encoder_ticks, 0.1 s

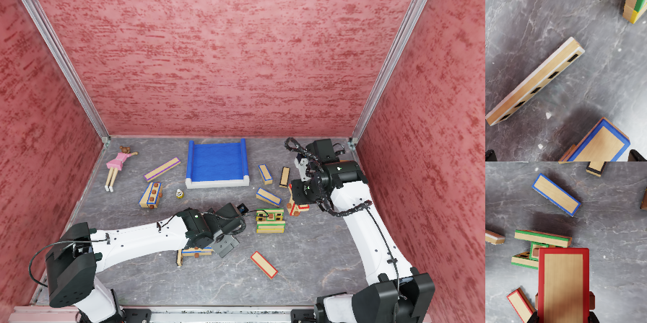R joints 10 79 81 -70 -6 3, 295 -233 221, 36 18 -92, 17 -98 -12, 31. L joints -60 96 69 -41 -20 -5, 238 6 102, 46 -12 -88, -71 -64 -29, 88. Camera -126 -62 893, 64 0 -77, 0 -100 0
2166,2941,2965,1257,1976,2082,31,1365,3141,2833,1577,1824,1990,88

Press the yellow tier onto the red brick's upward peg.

2155,2935,2953,1227,1999,2049,0,1426,3205,2894,1616,2014,2146,90
